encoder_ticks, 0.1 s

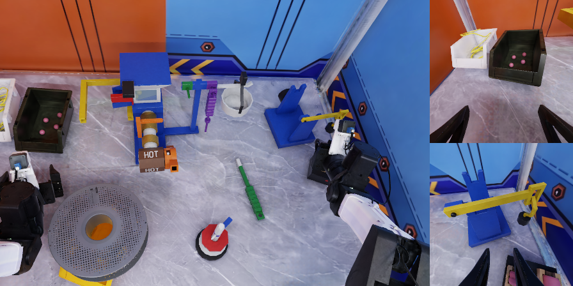R joints -23 91 43 20 -13 -6, 420 -443 126, 88 -13 -45, -15 -99 -1, 32. L joints -6 92 20 49 -20 -1, 378 325 68, 89 26 -38, 23 -97 -13, 94. Camera 6 2 847, 50 -16 -85, -9 -99 14
1784,3079,2536,2276,1899,1975,32,1983,3093,2276,2604,1815,2042,94

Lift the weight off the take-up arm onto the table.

1733,3137,2647,2183,1826,1930,32,1983,3093,2276,2604,1815,2042,94
